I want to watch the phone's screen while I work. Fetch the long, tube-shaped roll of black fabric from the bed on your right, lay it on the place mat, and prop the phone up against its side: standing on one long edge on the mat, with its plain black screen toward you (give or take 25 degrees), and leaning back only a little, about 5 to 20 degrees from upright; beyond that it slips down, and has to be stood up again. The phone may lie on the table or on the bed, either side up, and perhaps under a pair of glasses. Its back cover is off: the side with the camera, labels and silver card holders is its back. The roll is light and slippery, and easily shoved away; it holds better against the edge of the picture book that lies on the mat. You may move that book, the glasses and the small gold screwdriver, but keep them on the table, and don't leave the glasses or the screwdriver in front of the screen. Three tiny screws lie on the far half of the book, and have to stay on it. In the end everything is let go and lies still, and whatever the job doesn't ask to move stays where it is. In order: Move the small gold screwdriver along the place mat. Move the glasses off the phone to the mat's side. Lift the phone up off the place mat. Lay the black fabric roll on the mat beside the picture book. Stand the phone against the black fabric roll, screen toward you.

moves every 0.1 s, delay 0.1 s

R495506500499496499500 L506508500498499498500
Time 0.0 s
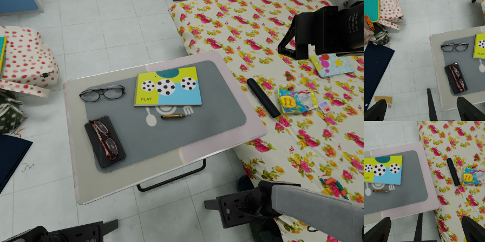C566 R565563318494587549599499515092 L412565291490588546598501519092

R489511499498493498500 L513515499497497495500
R479522499496486495493 L525528498494495492495
R471527499495480493493 L534535498493492490495
R465534498494474491490 L543543497491489489493
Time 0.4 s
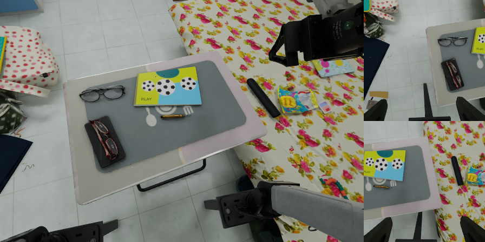C566 R559569317490590542596498527086 L419575290497593537598495520088

R462538499494471490493 L547547496490485488495
R459542499493469489490 L549551495488482490492
R459544499493468489493 L549552494487480492494
R460544499493467489490 L548553495486479495493
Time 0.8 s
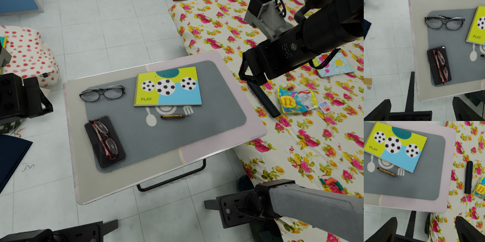C566 R545583317486594530582494556073 L437594288504597522595489530079

R461544498494467489493 L547557496484478497495
R460544498494466489490 L543555497485479500494
R460544498494466489493 L539550497487480502500
R460544498494466489490 L530536498491483503500
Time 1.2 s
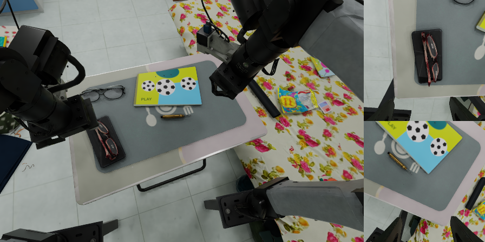C566 R530598316488598517557493582060 L453613286503600504589495545072

R460544498495466490493 L522527498493485503500
R461543498495466490491 L511514500497489503500
R461543497495465490493 L504507501499493502500
R463539499495467492492 L501502502501496502500
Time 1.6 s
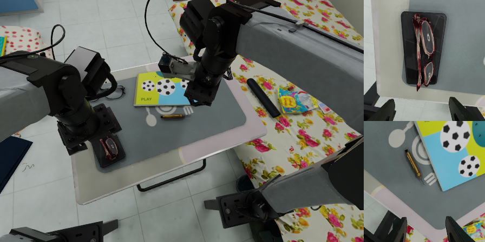C566 R517613314495600503525498597048 L458619285501600498583500555072

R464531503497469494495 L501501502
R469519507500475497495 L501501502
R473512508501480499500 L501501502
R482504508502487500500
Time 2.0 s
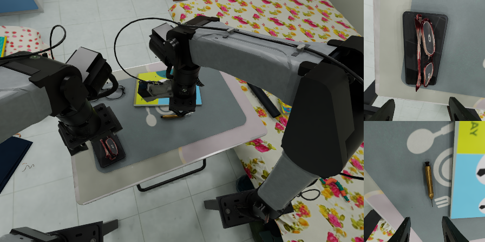C566 R509624313502600496499504600041 L458619286500600499582501557072

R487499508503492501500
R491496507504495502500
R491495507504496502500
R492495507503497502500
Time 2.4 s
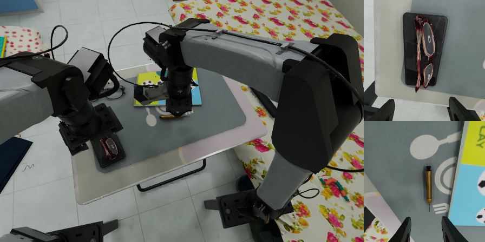C566 R508625313503600496494504600041 L458619286500600499582501557072

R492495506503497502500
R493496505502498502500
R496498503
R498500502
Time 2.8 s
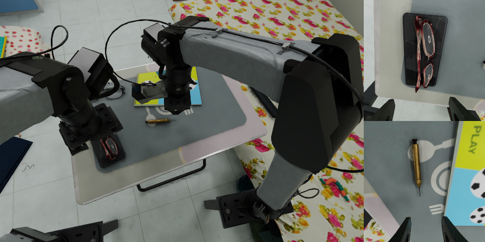C566 R506624315501600498492502600041 L458619286499600499582501557072

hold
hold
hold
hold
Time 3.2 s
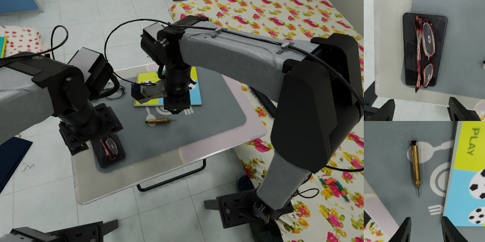C566 R506624315501600498491502600041 L458619286499600499582501557072

hold
R499500499500500504500 L500505499
R498501498499500508500 L500509499
R499502493497499515500 L500517497499501500500
R500502485494498520500 L501522496
R500499482493497527500 L501526495498502500500
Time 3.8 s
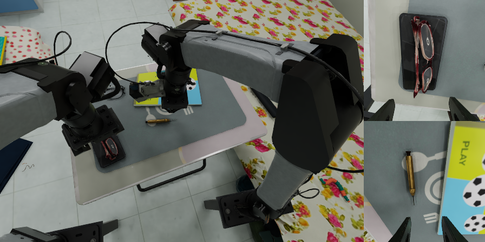C566 R504627316490599500490499599041 L458624286500600500583500556072

R495496480493496531500 L500528495
R492502477492496529500 L500526496
R489507476491496525500 L499523495
R487514477492496518500 L500516496
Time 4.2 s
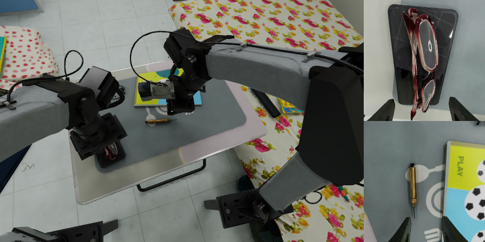C566 R501629315462592498488497599041 L458633286500600499583501556072

R486518480493497513500 L500511497
R488520482494499507500 L500506498
R492525482492500503500 L500503498
R496524480492500500500 L500501498
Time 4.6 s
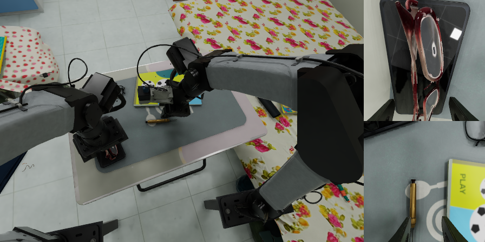C566 R495633314452588498486495599041 L458636285499600499583501556072

R498520482492501500500
R501513485493502500500
R503510486493502500500
R504508486494501500500
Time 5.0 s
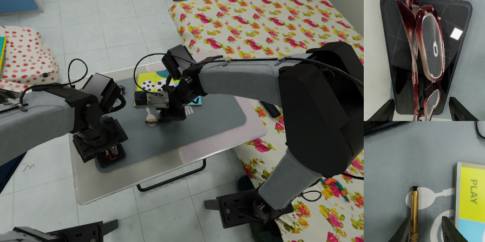C566 R494636314452588497486496599041 L458636285499600499583501556072

R504508486494501500500
R505508485494501499500
R505508485494501499500
R503506489495501500500
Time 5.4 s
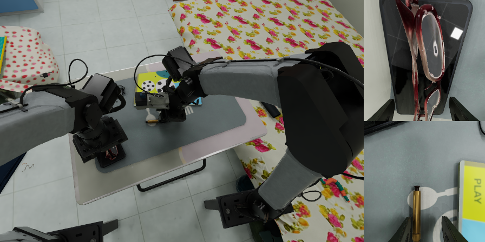C566 R494638312452588495486499599041 L458636285499600498583501555072

R502502493497500500500
R501500497
hold
hold
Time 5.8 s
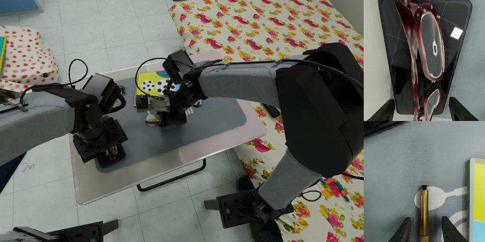C566 R494638310452587493487501599041 L458636285500600498583501555072

hold
R501500499499500500495 L500500500500500500495
R501500499500500500495 L500500500500500500495
R501500500500500500493 L500500500500500500493
R501500500500500500493 L500500500500500500493
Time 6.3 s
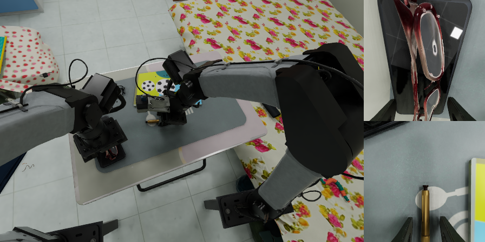C566 R495639310452587492487502599034 L458636285500600498583501555065

R500499501500500500493 L500500500500500500493
R500499501500500500493 L500500500500500500493
R500499501500500500493 L500500500500500500493
R499499502501500500493 L500500500500500500493
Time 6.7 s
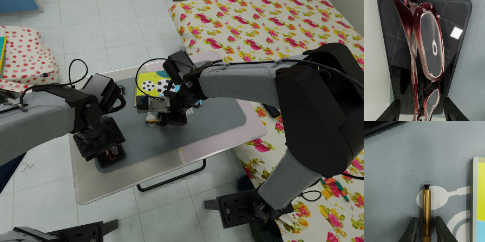C566 R495639310452587492487502599023 L458636285500600498583501555055

R499499502501500500493 L500500500500500500493
R499499502501500500493 L500500500500500500493
R499499502501500500493 L500500500500500500493
R499499501501500500494 L500500500500500500493
